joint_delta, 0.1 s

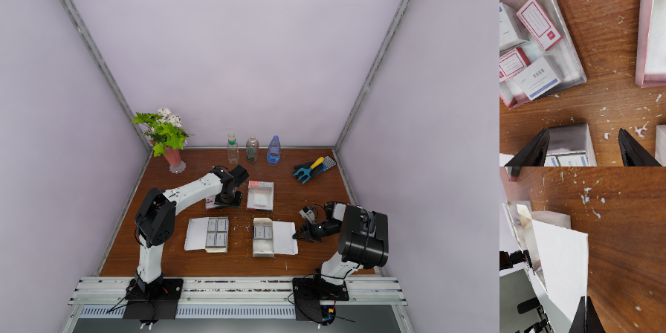R joints -17 94 38 -56 -47 -27, 187 -241 51, -1 77 -64, -2 -64 -76, 1. L joints -42 117 94 -61 -8 -32, 324 46 90, 18 2 -98, -17 -98 -5, 64. Camera -120 -47 889, 64 0 -77, 0 -100 0

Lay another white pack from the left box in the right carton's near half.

R500500500500500500499 L547482497499497400501
